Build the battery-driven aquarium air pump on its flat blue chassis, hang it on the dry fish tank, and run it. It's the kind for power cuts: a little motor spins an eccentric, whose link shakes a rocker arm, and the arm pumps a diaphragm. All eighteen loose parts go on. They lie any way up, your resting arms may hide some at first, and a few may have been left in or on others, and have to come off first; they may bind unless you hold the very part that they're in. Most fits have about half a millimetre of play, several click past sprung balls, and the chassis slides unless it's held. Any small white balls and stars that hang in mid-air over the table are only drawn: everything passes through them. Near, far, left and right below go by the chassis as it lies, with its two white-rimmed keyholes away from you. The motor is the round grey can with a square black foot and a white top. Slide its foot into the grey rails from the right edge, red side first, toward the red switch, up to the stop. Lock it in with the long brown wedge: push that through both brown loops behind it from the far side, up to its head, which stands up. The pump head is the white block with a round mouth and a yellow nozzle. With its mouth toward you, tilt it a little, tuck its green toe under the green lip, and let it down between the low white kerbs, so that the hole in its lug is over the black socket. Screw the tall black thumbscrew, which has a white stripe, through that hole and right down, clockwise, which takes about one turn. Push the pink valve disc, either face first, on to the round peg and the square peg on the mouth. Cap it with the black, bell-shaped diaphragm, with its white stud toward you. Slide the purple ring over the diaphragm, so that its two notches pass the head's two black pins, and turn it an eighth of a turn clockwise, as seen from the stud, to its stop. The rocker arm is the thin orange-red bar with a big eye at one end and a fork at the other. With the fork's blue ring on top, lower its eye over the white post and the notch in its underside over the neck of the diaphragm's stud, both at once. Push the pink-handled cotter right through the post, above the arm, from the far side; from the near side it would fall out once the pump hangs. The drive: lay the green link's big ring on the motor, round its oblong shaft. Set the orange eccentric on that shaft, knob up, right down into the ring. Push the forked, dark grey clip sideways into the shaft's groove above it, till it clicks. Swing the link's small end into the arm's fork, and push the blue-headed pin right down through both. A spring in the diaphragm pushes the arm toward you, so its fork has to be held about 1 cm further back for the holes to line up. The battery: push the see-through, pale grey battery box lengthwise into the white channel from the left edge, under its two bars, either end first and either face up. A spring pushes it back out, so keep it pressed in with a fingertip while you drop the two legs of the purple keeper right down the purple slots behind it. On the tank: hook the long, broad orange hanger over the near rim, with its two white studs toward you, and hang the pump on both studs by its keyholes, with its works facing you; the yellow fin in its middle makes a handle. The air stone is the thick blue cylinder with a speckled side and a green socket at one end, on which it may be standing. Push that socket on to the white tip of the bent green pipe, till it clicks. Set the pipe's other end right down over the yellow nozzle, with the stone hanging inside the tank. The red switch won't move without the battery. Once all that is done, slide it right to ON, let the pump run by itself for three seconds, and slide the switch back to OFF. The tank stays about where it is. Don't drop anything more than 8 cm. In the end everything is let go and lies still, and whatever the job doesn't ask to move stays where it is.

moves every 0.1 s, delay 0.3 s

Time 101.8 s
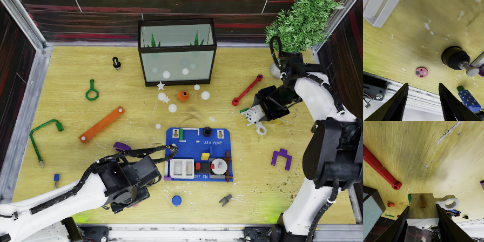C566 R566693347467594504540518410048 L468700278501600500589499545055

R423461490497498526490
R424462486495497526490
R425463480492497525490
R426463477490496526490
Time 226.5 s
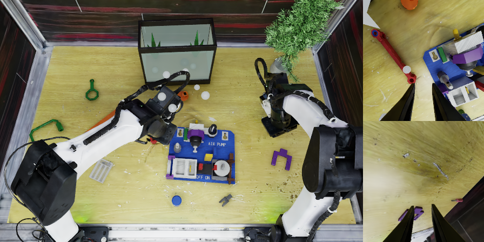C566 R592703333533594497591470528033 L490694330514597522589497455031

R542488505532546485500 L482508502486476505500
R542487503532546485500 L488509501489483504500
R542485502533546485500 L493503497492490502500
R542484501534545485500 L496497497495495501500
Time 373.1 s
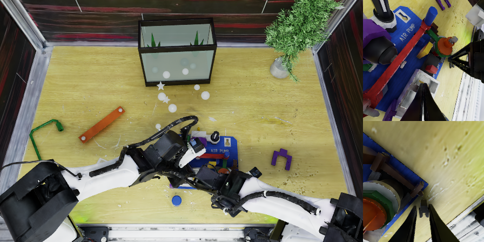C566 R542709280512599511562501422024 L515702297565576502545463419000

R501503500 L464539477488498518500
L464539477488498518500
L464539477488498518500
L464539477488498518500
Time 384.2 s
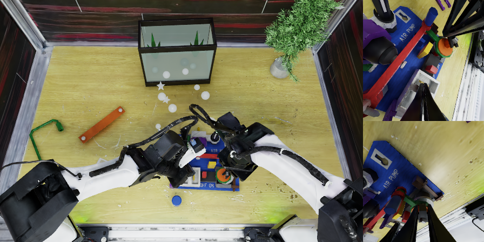C566 R544698299499600497568498427019 L515701297565576502545463419000

R503499501 L462482507502494504514
R504499502 L448484513503492505509
R503499502 L432489512504489507523
R503499502 L423495507503488510515
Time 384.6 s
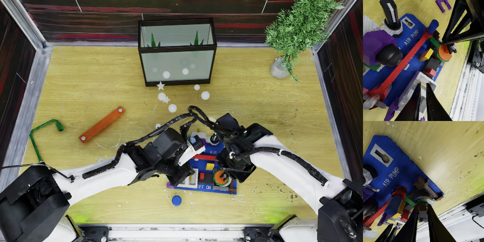C566 R542698297496600494569498428019 L513697299563577504547466419009

R503499502 L419500499502488511521
R503499502 L418502494502487511514
R503499502 L418507486501487511520
R502499501 L419511480500487512514
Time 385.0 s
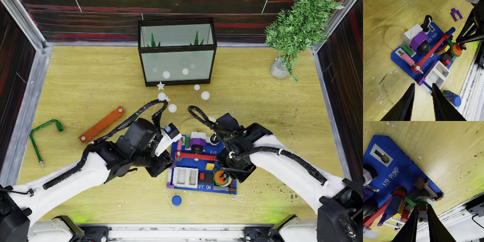C566 R542698297496600494569498428019 L494691307560578519559473424034

L421516473499487513521
L423520468498486513514
L428526461497486513507
L432530457496485513500
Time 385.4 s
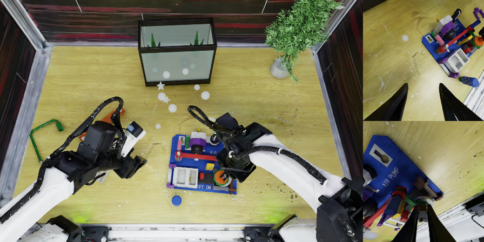C566 R542698297497600493569497428019 L469689307549580534573483434060

L443533456495486512500
L452534458494487510500
L466531464494490508500
L476526471494492505500
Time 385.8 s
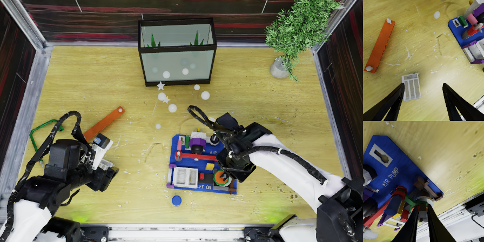C566 R542698297497600493569497428019 L446692300532582547586495450070

L488520478494496503500
L495515483494498501500
R503499504502500499490 L499512486494500500500
R505499507504501498490 L500511488495500500500
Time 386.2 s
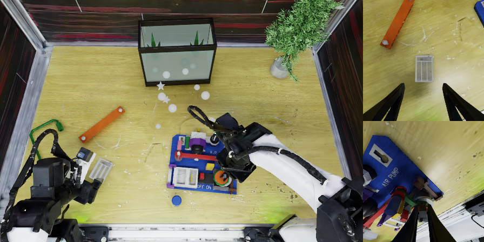C566 R542698297497600493569497428019 L435697294520583551592502461070

R505499507504501499514 L500511488495500500500
R504499506504501499512 L500511489495500500500
R503499506504500499510 L500509490496500499500
R499500507504500500500 L500505494
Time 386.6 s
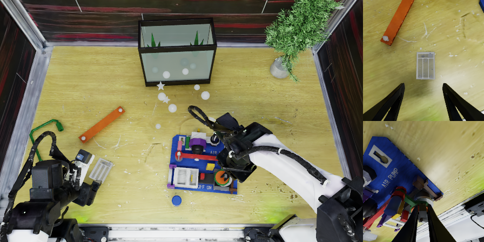C566 R543698297498600493569497427019 L434699292518584551592503462070

R497500508505500501500 L501502497
R496500508505500502500 L502500499
R496500508504500502500 L502500500
R496499507504500502500 L502500500
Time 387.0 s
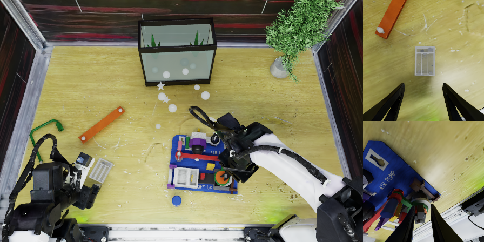C566 R545698297501600492568494427030 L433701290518586548593502462070

R499489502502499501500 L502500501
R501479499500499500500
R500469499503499502500
R499464499506498504500
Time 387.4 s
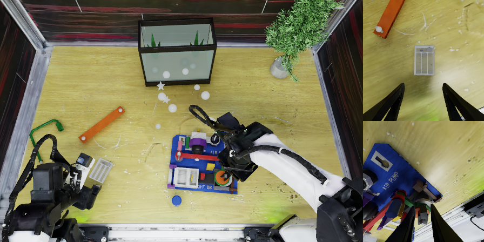C566 R544698298500600495568496427030 L434701289518586547592501462070

R490466503517491511493
R481469509527484516493
R470476512534477519489
R463485512537472518492
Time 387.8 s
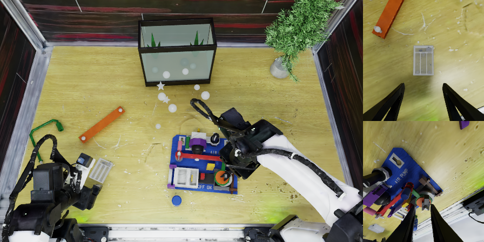C566 R543688300495600503568505427028 L434701289519586547592501461070

R470493513527479512500
R479495514517487507500
R486496514509494504500
R491500509505496502500
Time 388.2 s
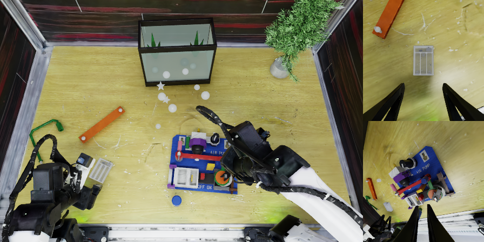C566 R537681300474592530577538449016 L434701290519586547592501461070

R494502505503497501500
R495503503502497500500
R497504502
R497504501
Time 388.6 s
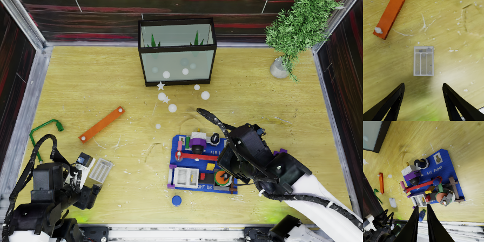C566 R534679303468587537578547458016 L434701290519586547592501461070

R499503500
hold
hold
hold
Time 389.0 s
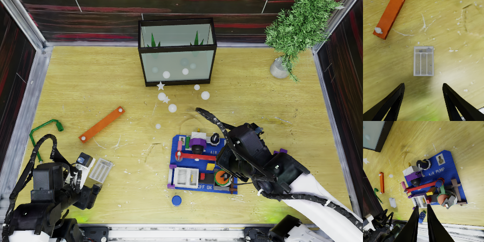C566 R533680304467587538579547460016 L434701290519586547592501461070

R486497500511491505493
R472493501522482510493 L500500499
R460490500532474513488
R452482504539471516491
R448490500538470514500
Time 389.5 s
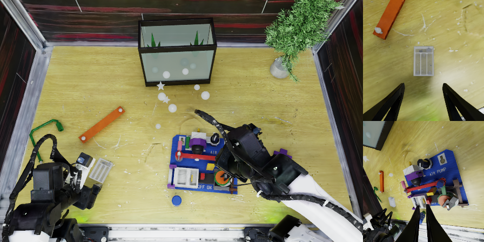C566 R531682303465585539580549466010 L434701290519586547592501461070

R448500494536469511500
R458514493526475505500
R467523496516482500500
R477518503510491500500
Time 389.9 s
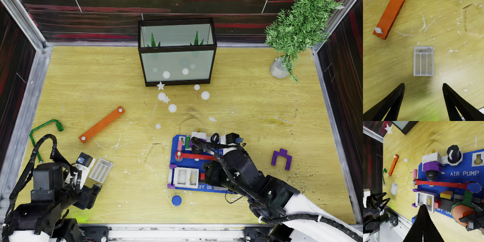C566 R520687298444569546580560507000 L434701290519586547592501461070

R484512507507496502500
R491511507505499503500
R496516505503500502500
R502517500500500499500
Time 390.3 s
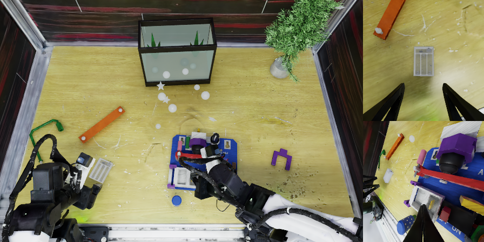C566 R513699294439567542579554529000 L434701290519586548592501461070

R510520495497500495500
R518526489493500490500
R523532485490500487500
R527537482489500484500
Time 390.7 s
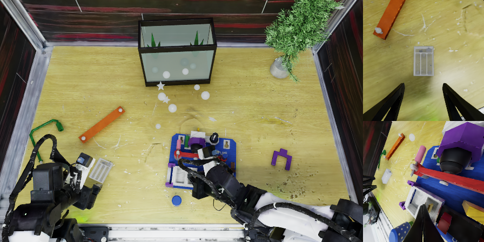C566 R511702296437564544577555532000 L434701290519586548592501461070

R532542479487500482500
R534545477486500480500
R537549475485500479500
R537549475485500479500
R537549475485500479500
R537548475485500479500
R537548475485500479500
R537548475485500479500
R537548475485500479500
R537548475485500479500
R537548475485500479500
R537548475485500479500 L502508504
R537548475485500479500 L503514507
R537549475485500479500 L503515509500500500500
R537548475485500479500 L502511513
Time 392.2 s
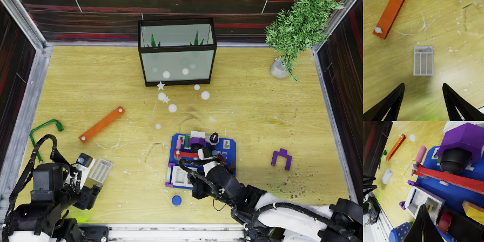C566 R511702296436563544577555532000 L434701290519586547592501461070

R537548475485500479500 L501506516503499499500
R537548475485500479500 L502505516504499499500
R537549475485500479500 L502504514504499499500
R537549475485500479500 L502503513504499500500
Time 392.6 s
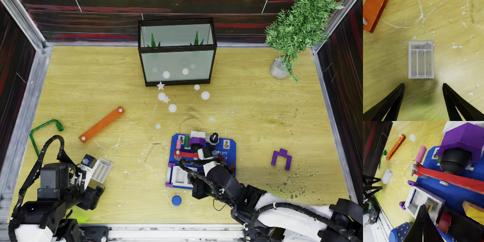C566 R511702296436563544577555532000 L435707289520588543592499461070

R537548475485500479500 L502502513504500500500
R537548475485500479500 L502503512504499500500
R537548475485500479500 L501504511503499500500
R537548475485500479500 L501502509503499500500
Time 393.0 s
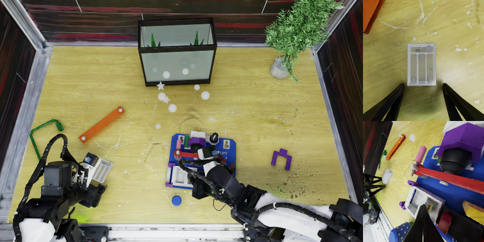C566 R511702296436563544577555532000 L436710291520588544592499461070

R537549475485500479500 L500502506
R537549475485500479500 L500502503
R537548475485500479500 L500502502
R537548475485500479500
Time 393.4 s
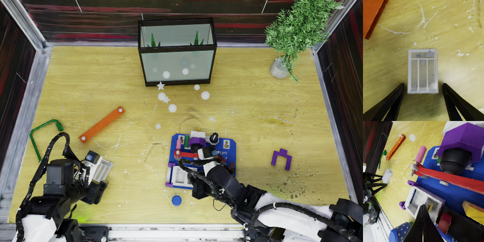C566 R511702296436563544577555532000 L436710294520586546592499461070

R537548475485500479500
R537549475485500479500
R537548475485500479500
R537548475485500479500 L499501498
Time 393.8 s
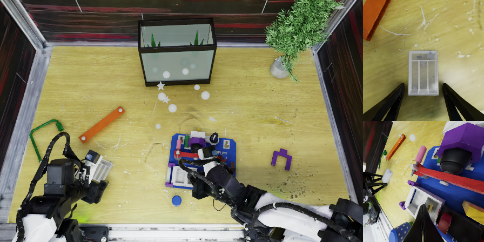C566 R511702296436563544577555532000 L436710295520586547592500461070

R537548475485500479500 L499501498
R537549475485500479500 L499502498
R537548475485500479500 L499501498499500500467
R537548475485500479500 L499501498499500500467
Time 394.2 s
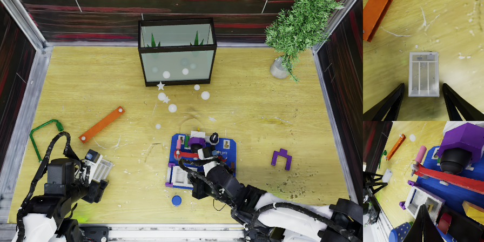C566 R511702296436563544577555532000 L436710295520586547592500461070

R537549475485500479500 L500502497499500500482
R537548475485500479500 L500502497499500500490
R537548475485500479500 L500501497499500500490
R537548475485500479500 L500501497499500500490
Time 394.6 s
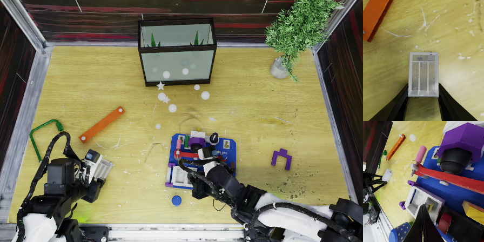C566 R511702296436563544577555532000 L436710295520586548592500461048

R537548475485500479500 L500501497
R537549475485500479500 L500501497
R537548475485500479500 L500493496498500500490
R537548475485500479500 L500485494497500500490
R537548475485500479500 L506479498498508501490
R537548475485500479500 L512474506501515502490
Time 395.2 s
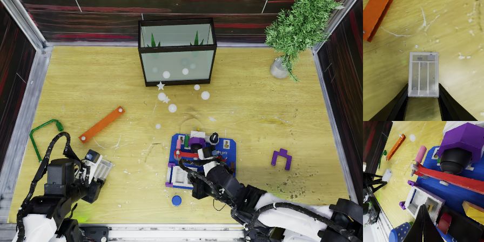C566 R511702296436563544577555532000 L436710295520586548592500461048

R537549475485500479500 L525472515504528502490
R537548475485500479500 L536472520505539501490
R537548475485500479500 L543474522506545499490
R537549475485500479500 L546476523507547497490
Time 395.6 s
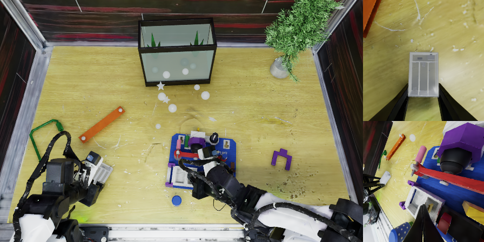C566 R511702296436563544577555532000 L436709292520589541591499458048

R537548475485500479500 L549478523509547495490
R537548475485500479500 L552479523510547493490
R537548475485500479500 L554482523511546491490
R537548475485500479500 L555484522510544490490
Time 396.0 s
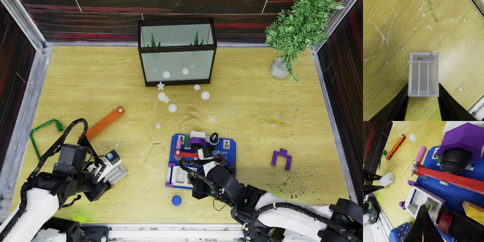C566 R511702296436563544577555532000 L447706293532592522563496423048

R537548475485500479500 L551487520510538489490
R537548475485500479500 L547488518509534488490
R537548475485500479500 L541490516508527488490
R537549475485500479500 L538492515507523489490
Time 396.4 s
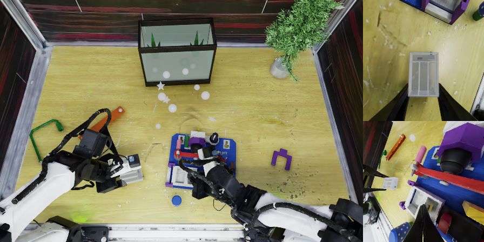C566 R511702296436563544577555532000 L460706295540591504524494403048

R537549475485500479500 L534496514507516490490
R537548475485500479500 L530500513506511491490
R537548475485500479500 L524497513506506491490
R537549475485500479500 L519493514506504492490
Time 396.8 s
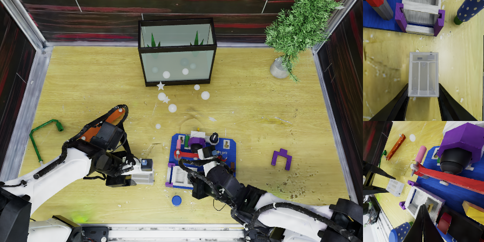C566 R511702296436563544577555532000 L469707296544590493498494400048

R537548475485500479500 L516491513506502492490
R537548475485500479500 L515491512505502493490
R537548475485500479500 L514491511504502493490
R537549475485500479500 L513492510503502493490
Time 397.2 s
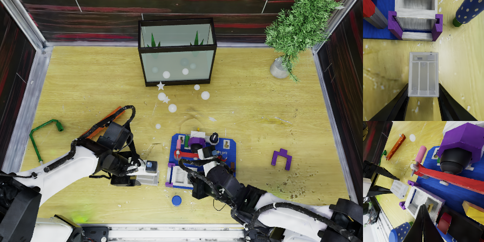C566 R511702296436563544577555532000 L472709296545589492492495400048

R537549475485500479500 L512492509503502494490
R537548475485500479500 L510493508503501495490
R537548475485500479500 L506495506502501497490
R537548475485500479500 L503498503
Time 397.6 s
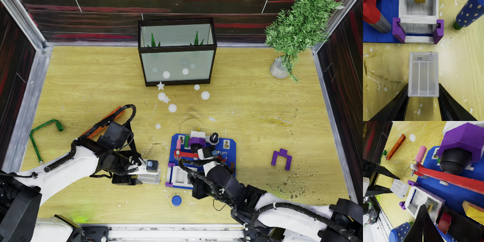C566 R511702296436563544577555532000 L473708297547588493491497400048

R537549475485500479500
R537548475485500479500
R537548475485500479500
R537548475485500479500
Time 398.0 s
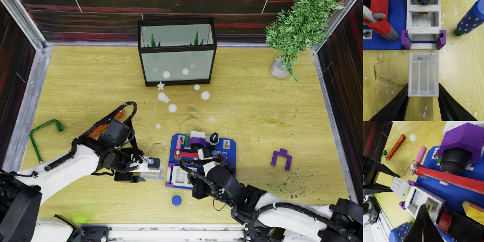C566 R511702296436563544577555532000 L476707299551586495490500401048

R537548475485500479500 L501501499499500499490
R537548475485500479500 L504502499499499498490
R537549475485500479500 L506502499499499497490
R537548475485500479500 L507502499499499496490
R537548475485500479500 L505502498499499497490
R537548475485500479500 L502503497
R537548475485500479500 L500503496
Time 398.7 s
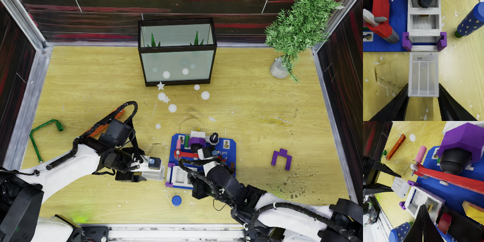C566 R511702296436563544577555532000 L477707299552585495489500401048

R537549475485500479500 L499504495
R537549475485500479500 L499504494
R537548475485500479500 L498504494497499501490
R537548475485500479500 L498504494
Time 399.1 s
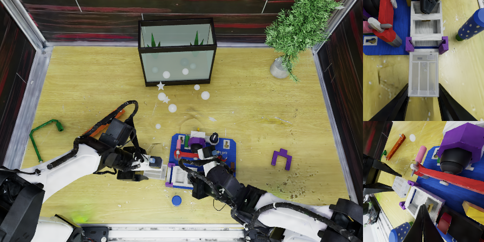C566 R511702296436563544577555532000 L478706300554584495489502401048

R537548475485500479500 L498503496
R537548475485500479500 L498502497
R537548475485500479500 L499501498
R537548475485500479500
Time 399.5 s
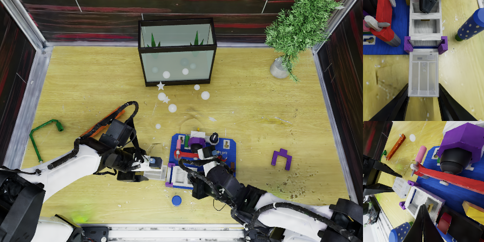C566 R511702296436563544577555532000 L478707300554584495490501401048

R537548475485500479500
R537548475485500479500
R537548475485500479500 L499500498
R537548475485500479500
R537548475485500479500
R537548475485500479500
R537548475485500479500
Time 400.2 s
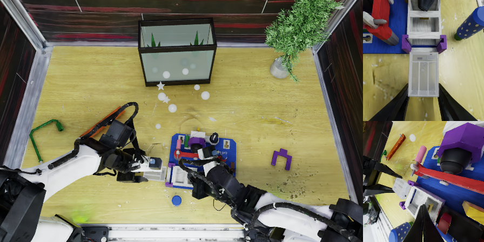C566 R511702296436563544577555532000 L478707299554584494490499400048

R537548475485500479500
R537549475485500479500
R537548475485500479500
R537548475485500479500
R537548475485500479500
R537548475485500479500
R537548475485500479500 L501499501
R537548475485500479500
R537549475485500479500
R537548475485500479500
R537548475485500479500
R537548475485500479500
R537548475485500479500
R537549475485500479500
R537548475485500479500
R537548475485500479500
R537548475485500479500
R537548475485500479500 L503500501
R537549475485500479500 L506500501501499499490
R537548475485500479500 L509500502
R537548475485500479500 L510500503501499498490
R537548475485500479500 L510501503
R537548475485500479500 L509502502
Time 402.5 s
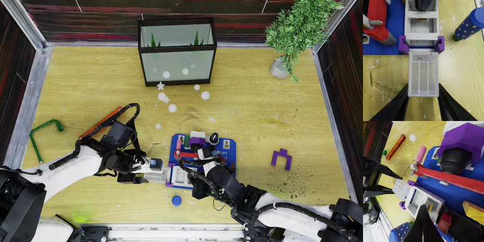C566 R511702296436563544577555532000 L478707298554584493490498401048

R537548475485500479500 L507502502
R537548475485500479500 L504503502
R537548475485500479500 L502503502
R537549475485500479500 L502503502
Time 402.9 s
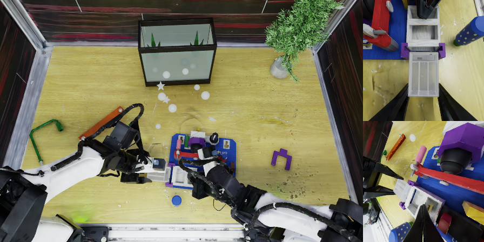C566 R511702296436563544577555532000 L481707298555583494490500400048

R537548475485500479500 L502503502
R537548475485500479500 L502503502
R537548475485500479500 L501502502
R537548475485500479500 L501501502
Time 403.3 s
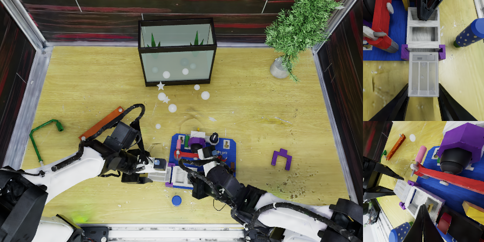C566 R511702296436563544577555532000 L481707298555583494490499400048

R537548475485500479500 L501500502
R537548475485500479500 L501500502
R537548475485500479500
R537548475485500479500
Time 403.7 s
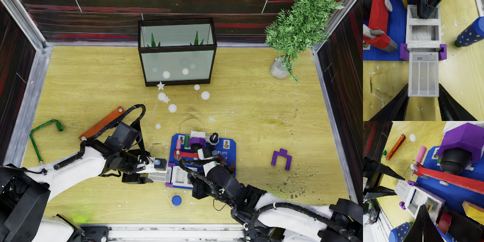C566 R511702296436563544577555532000 L482708298555583494491499400048

R537548475485500479500
R537548475485500479500
R537548475485500479500 L504500500
R537549475485500479500 L509500498
R537548475485500479500 L512500498
R537548475485500479500 L512500499500499502490
R537548475485500479500 L508500499
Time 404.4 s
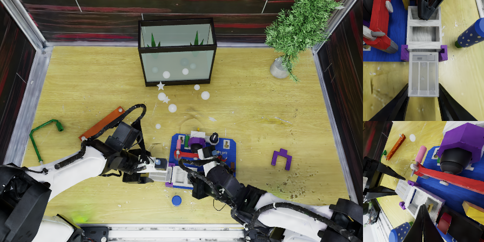C566 R511702296436563544577555532000 L482708298555583494490499400048

R537549475485500479500 L510500499
R537548475485500479500 L509500499
R537548475485500479500 L509500498
R537548475485500479500 L510500498500499501490
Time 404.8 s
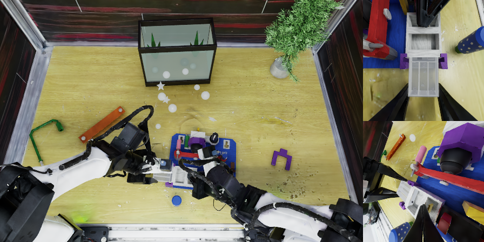C566 R511702296436563544577555532000 L486708298554584494490500401048

R537549475485500479500 L509500499
R537549475485500479500 L508500499
R537548475485500479500 L504500499
R537548475485500479500
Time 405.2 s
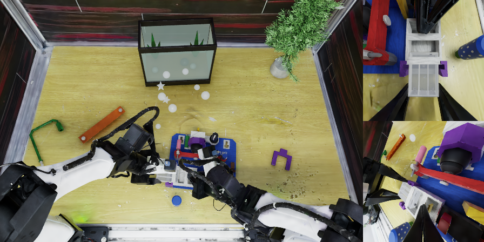C566 R511702296436563544577555532000 L489708298554584494490500401048

R537548475485500479500
R537549475485500479500
R537548475485500479500
R537548475485500479500
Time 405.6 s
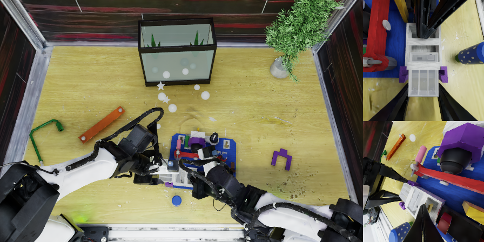C566 R511702296436563544577555532000 L490707297554584494490499400048

R537548475485500479500
R537549475485500479500
R537549475485500479500 L499500500500500501514
R537549475485500479500 L499500500500500501512
R537548475485500479500 L499500500500500501509
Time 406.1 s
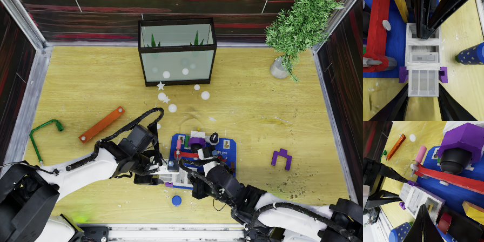C566 R511702296436563544577555532000 L490707297554584494491499400048

R537548475485500479500 L498500501
R537548475485500479500 L498500501
R537549475485500479500 L498500501
R537548475485500479500
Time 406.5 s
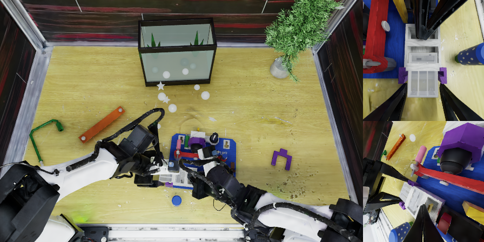C566 R511702296436563544577555532000 L491707297553584494490499400059

R537548475485500479500
R532542479487500482500 L490495501
R526535482489500485500 L481491501499500499500
R520527486492500489500 L480486502499497497500
